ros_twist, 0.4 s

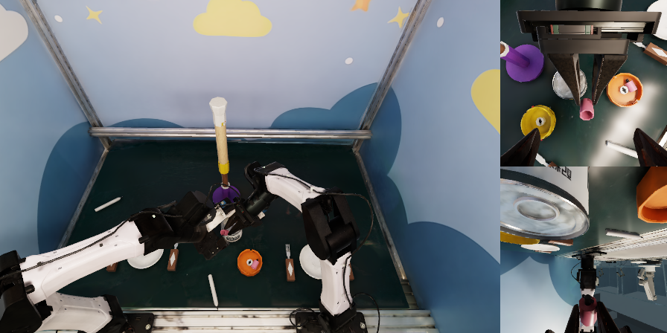R 246 -9 132, -44 69 -58, -82 -57 -6, 16. L 217 27 172, 37 -44 -82, -82 -57 -6, 96. Camera -125 -53 885, 64 -2 -77, -1 -100 2

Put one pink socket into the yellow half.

right_twist: {linear: {x: 0.000, y: 0.000, z: 0.000}, angular: {x: 0.00, y: 0.00, z: 0.00}}
right_gripper: {position: 0.012}
left_twist: {linear: {x: 0.012, y: -0.017, z: -0.028}, angular: {x: 0.01, y: 0.00, z: 0.00}}
left_gripper: {position: 0.073}
